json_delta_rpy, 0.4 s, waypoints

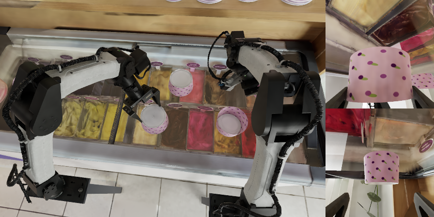R 449 -370 95, 12 -66 -74, 99 17 1, 94. L 293 28 78, -35 -44 -83, 77 -64 2, 88. Camera 28 -88 730, 40 9 -91, 11 -99 -5

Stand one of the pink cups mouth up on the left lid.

{"right": {"position": {"x": 0.1, "y": 0.1, "z": 0.2}, "rotation": {"roll": 0.0, "pitch": 0.1, "yaw": 0.1}}, "left": {"position": {"x": -3.4, "y": 2.4, "z": 36.5}, "rotation": {"roll": 0.6, "pitch": 1.1, "yaw": 0.0}, "grip": 0.92}}
